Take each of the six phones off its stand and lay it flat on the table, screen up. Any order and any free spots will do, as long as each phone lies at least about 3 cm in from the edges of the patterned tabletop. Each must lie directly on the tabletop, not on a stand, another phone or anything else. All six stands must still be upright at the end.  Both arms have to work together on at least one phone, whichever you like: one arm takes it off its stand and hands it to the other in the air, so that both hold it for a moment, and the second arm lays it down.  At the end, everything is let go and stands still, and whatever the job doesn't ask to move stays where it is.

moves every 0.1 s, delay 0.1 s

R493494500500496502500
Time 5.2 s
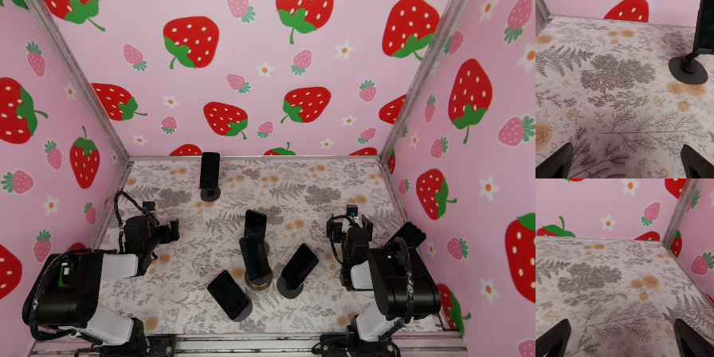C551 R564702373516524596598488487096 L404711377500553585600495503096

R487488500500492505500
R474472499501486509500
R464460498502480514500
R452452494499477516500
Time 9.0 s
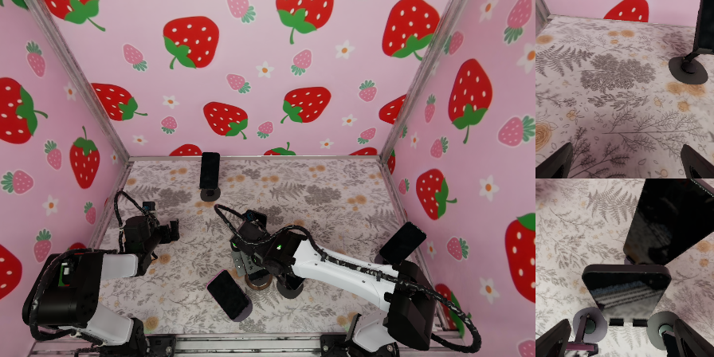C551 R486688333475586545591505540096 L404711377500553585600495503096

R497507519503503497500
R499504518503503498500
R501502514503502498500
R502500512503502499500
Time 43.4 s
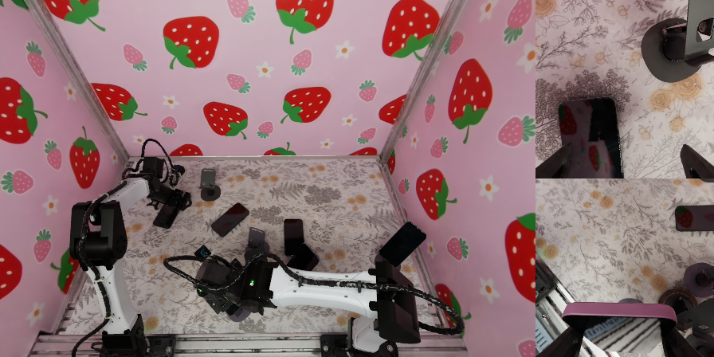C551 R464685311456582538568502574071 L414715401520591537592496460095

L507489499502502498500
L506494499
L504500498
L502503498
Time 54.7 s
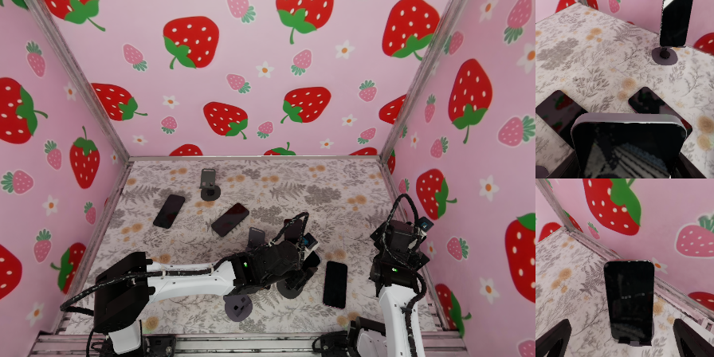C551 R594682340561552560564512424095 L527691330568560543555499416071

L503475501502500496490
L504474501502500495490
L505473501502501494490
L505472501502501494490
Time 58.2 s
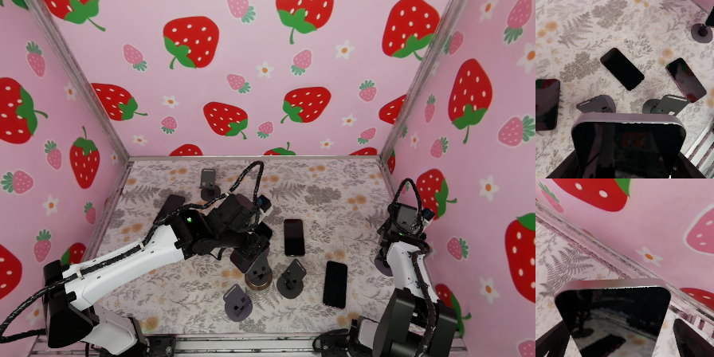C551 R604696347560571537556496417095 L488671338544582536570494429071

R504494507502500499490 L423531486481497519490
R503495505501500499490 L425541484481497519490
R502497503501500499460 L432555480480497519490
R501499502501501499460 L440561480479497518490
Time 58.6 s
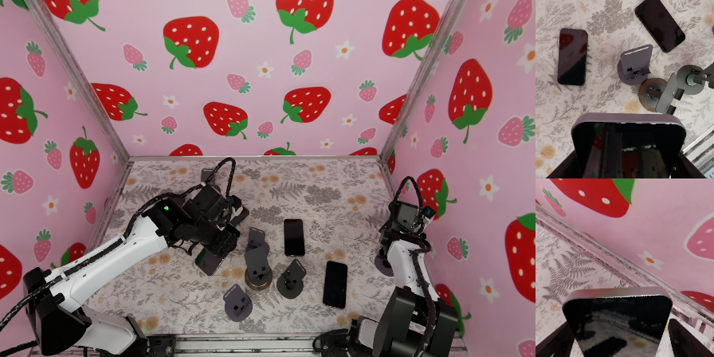C551 R605695348560570538556497417078 L465680339525593527577497436071

R501499501500501500460 L450563480480496516490
R501499501500501500460 L457564482480496514490
R502494501500501500460 L463569483480495514490
R503489501 L466574485480494513490
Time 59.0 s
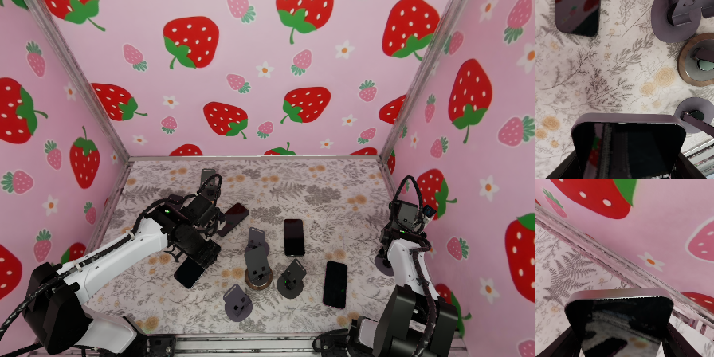C551 R605695349560570538556497417071 L449698336508599511582500443071

R504483502 L472568486482495511490
R505479503 L477560487485495509490
R503480501 L484546490489497507490
R500482499 L487538489491498506490
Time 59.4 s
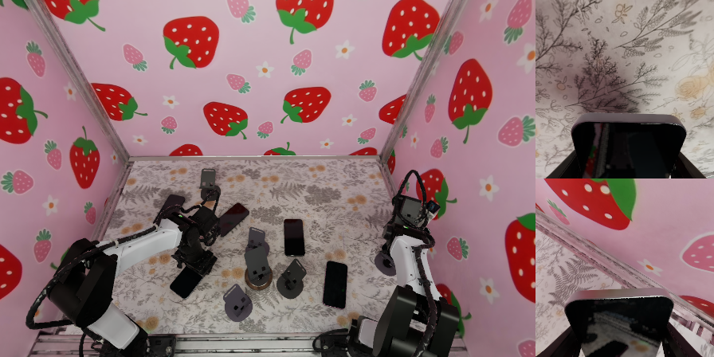C551 R606690350561569538555498417071 L441719335498600497586500448071

R499490497 L489530488492499504490
R499494497 L489525486493499504490
R499497497 L489518485493499504490
R499496498 L489512484492500504490
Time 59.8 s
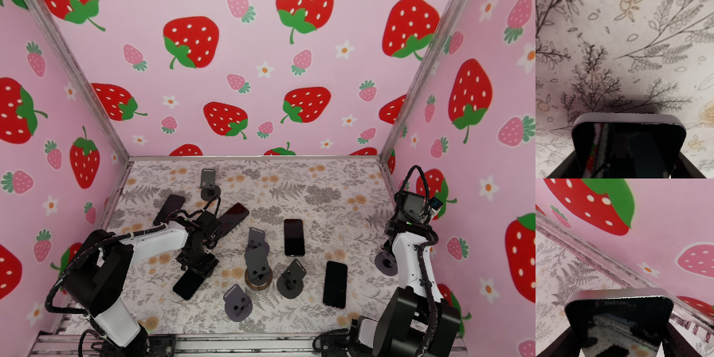C551 R606687350561570538555497417071 L441726336497600497586501449071

R499495499 L489509483492500504490
R500495499 L488508481491500504490
R500495500 L488507481491500504514
R500495500 L488506480491500504513
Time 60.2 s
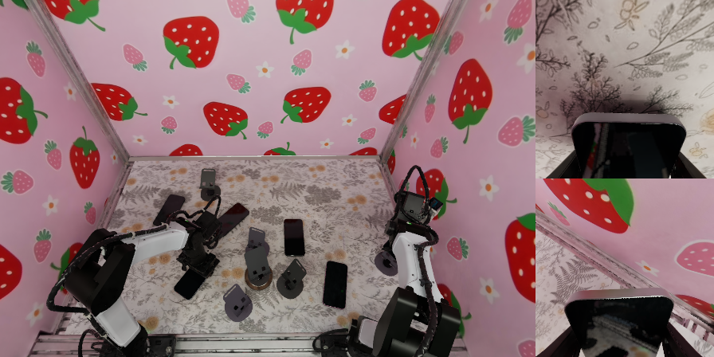C551 R606687349560571537555496417071 L441727337498600498586501449071

R500495500 L489501482491500504524
R500496500 L492495485493500503513
R500497500 L496482492496500501507
R500498500 L500469497499500500500
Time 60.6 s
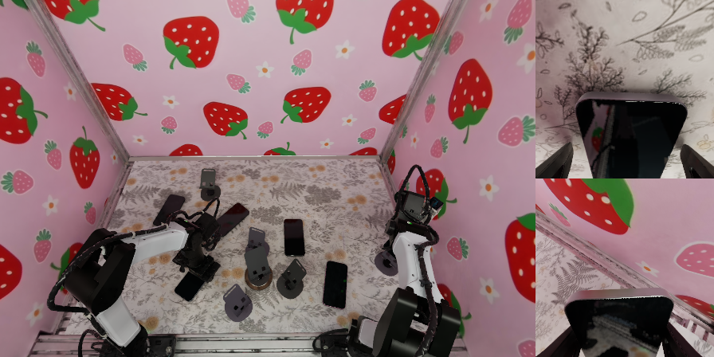C551 R606687350561570537555497417071 L439727334495600493586501450095

L505457503501501498500
L507450505503501498500
L507458505503501497500
L507468503502501498500
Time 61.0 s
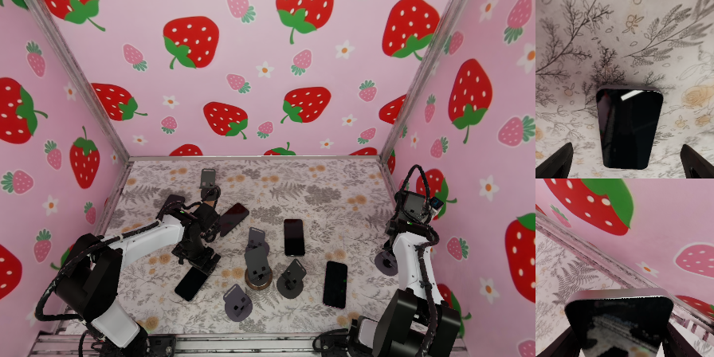C551 R606686350561570538555497417071 L442716338498600498586501450095

L503482499
L501489496
L500494494
L500495494
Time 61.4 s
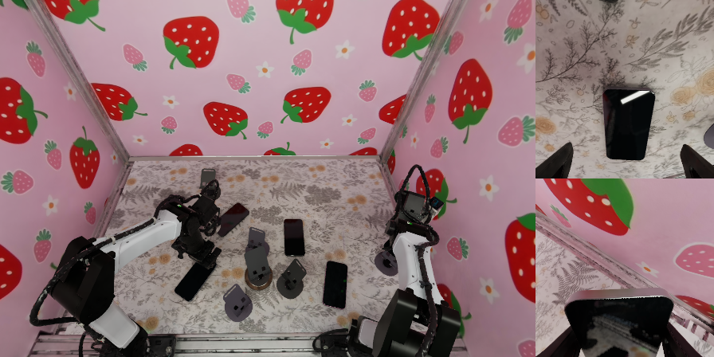C551 R606686350561570538555497417071 L443711340499600500586501450095

L500495495
L501495495
L501495496
L502495498
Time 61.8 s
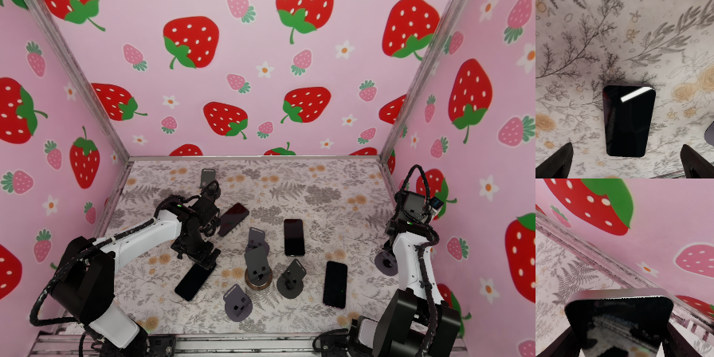C551 R606686349561570538555497417071 L442711339498600499586501450095

L502496499
L502498500
hold
hold
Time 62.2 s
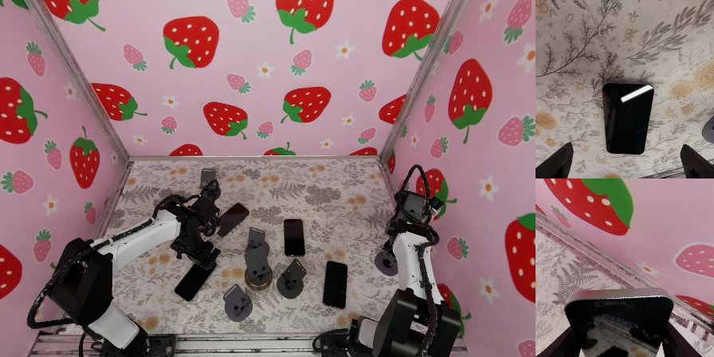C551 R606686349561570538555497417071 L442709339499600499586501449095

hold
R494495501499500501490
R488491501499500503490
R479490506496500507490
R471493509494501511490
R459506514490503517490
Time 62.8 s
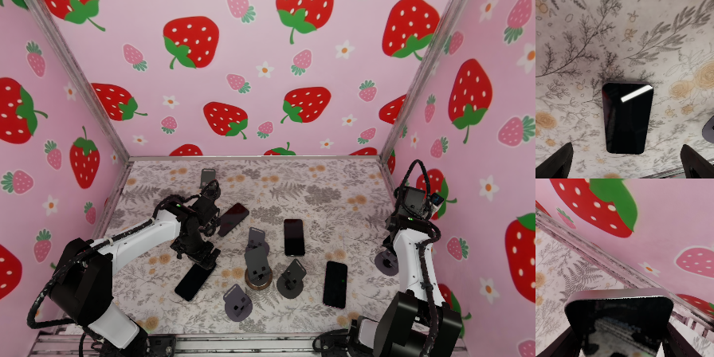C551 R604681351559571539556499417071 L442709339499600499586501449095

R452522516485505522490
R448542515480508525490
R449552513477510525490
R456563509475510526490
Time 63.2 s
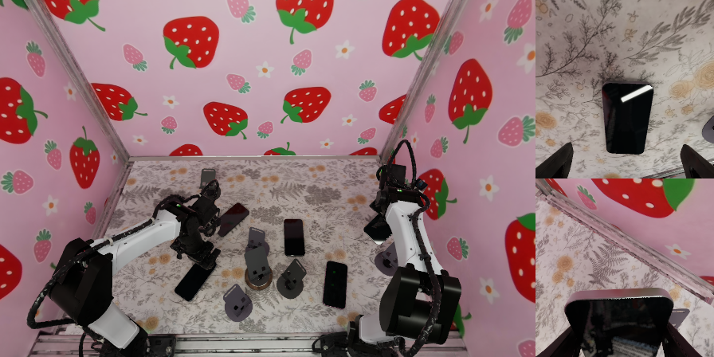C551 R591683362545583532555502416071 L442709339499600499586501449095

R460568508475509527490
R465572506474507530490
R465573506474504532490
R469568503476502531490
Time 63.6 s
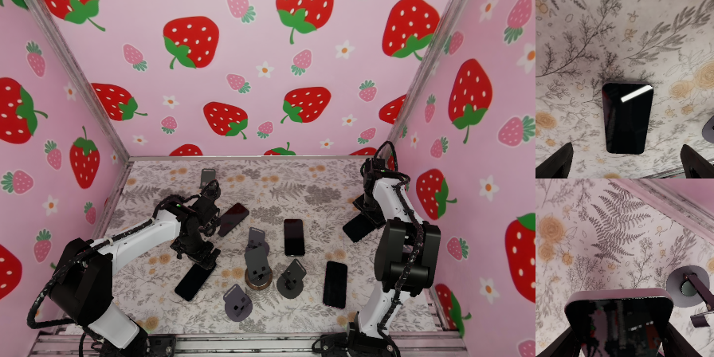C551 R581701370523597511550498413071 L442709339499600499586501449095

R472563498477502529490
R478549492481501523490
R480540488484500518490
R483530483487499512490
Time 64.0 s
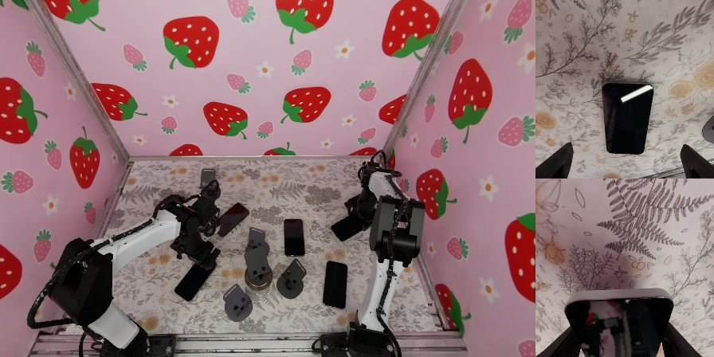C551 R576718377500600499548499412071 L442709339499600499586501449095

R487526482488499508490
R490520482489499506490
R492517482490500505490
R492515482490500504490
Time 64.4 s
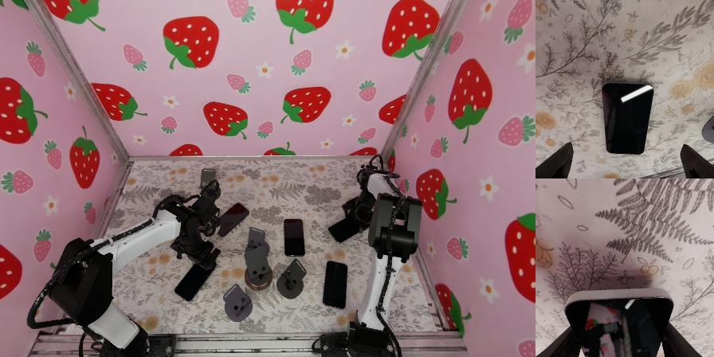C551 R574722377495600496549499413071 L442709339499600499586501449095

R493514481490500504490
R493513480489500504514
R492512480489500504513
R493504481490500504525
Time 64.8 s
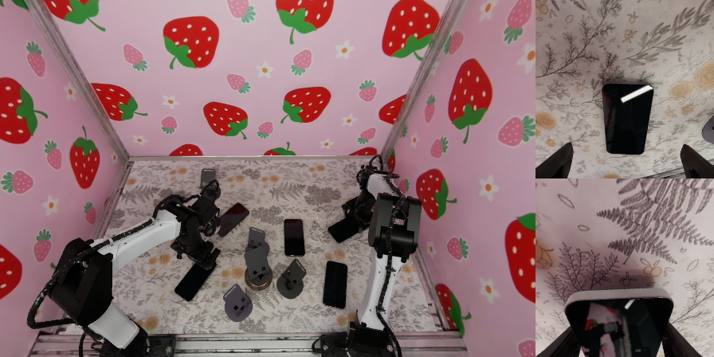C551 R574723376494600495549499413077 L443709339499600499586501449095

R495495486493500502513
R497477491496499501507
R498463495499497500500
R498459500503497499500
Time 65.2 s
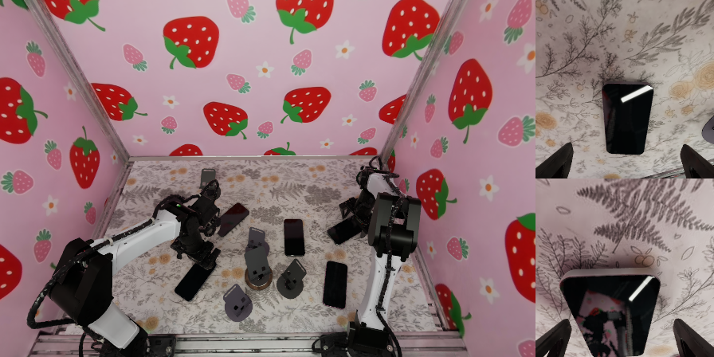C551 R573721375492599491549496413095 L443709339499600499586501449095

R497459503506498499500
R496469501505498499500
R497480498
R497489495
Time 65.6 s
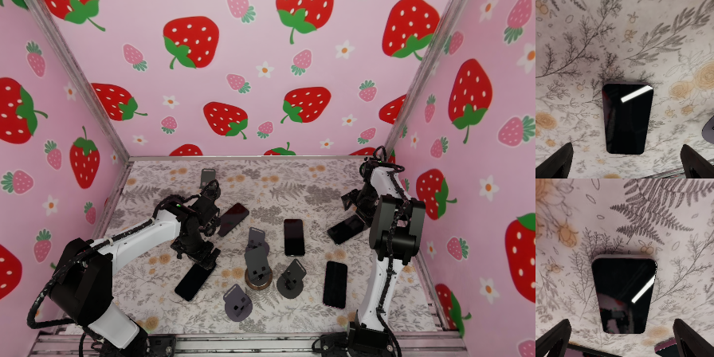C551 R573712377494600497550501414095 L443709339499600499586501449095

R498492494
R497492495
R497492495
R498492496
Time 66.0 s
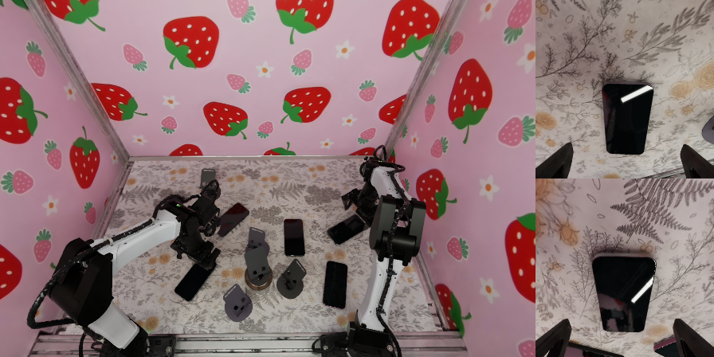C551 R573712377493600497550501414095 L443709339499600499586501449095

R498493497
R498496499
hold
R498502500
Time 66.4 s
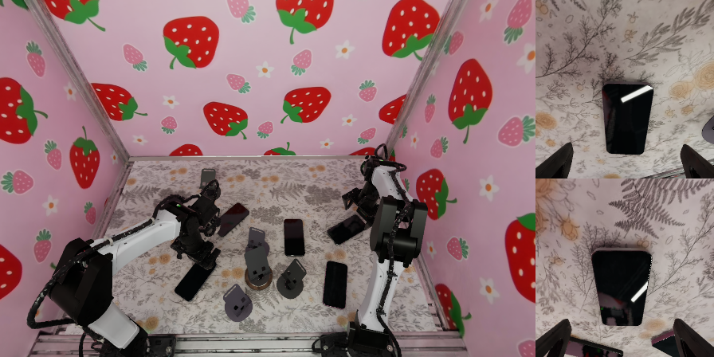C551 R573710376493600497551501414095 L443709339499600499586501449095

R498502500
R499502500
R499502500
hold
hold
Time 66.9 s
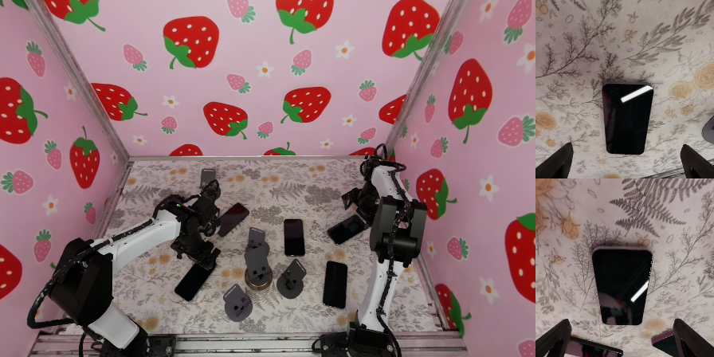C551 R573710376493600497551501414095 L443709339499600499586501449095

hold
hold
hold
hold
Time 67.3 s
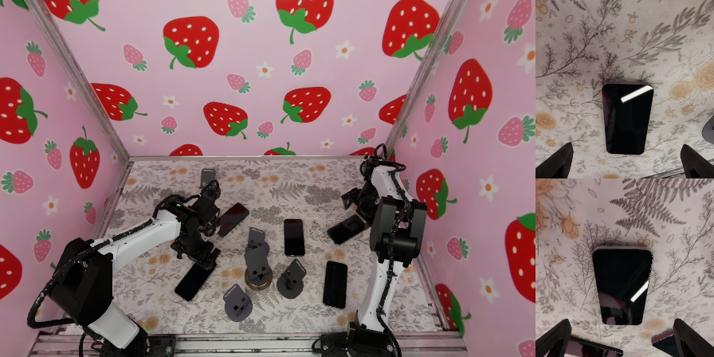C551 R573710376493600497551501414095 L443709339499600499586501449095

hold
hold
hold
hold
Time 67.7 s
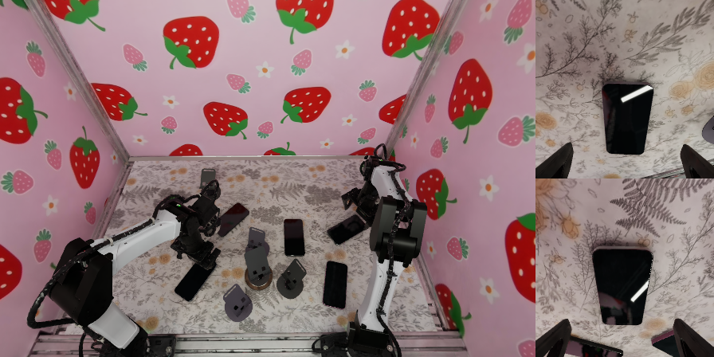C551 R573710376493600497551501414095 L443709339499600499586501449095

hold
hold
hold
hold
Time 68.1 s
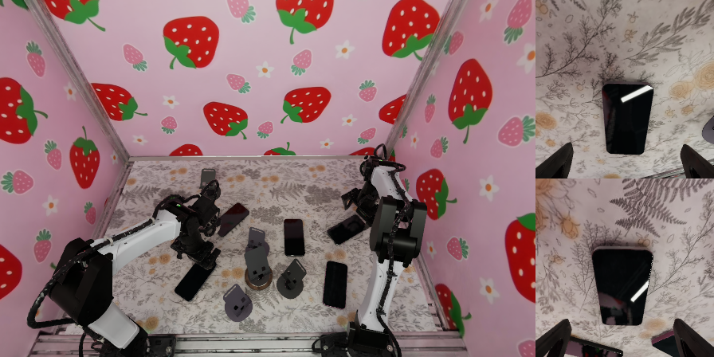C551 R573710376493600497551501414095 L443709339499600499586501449095

done
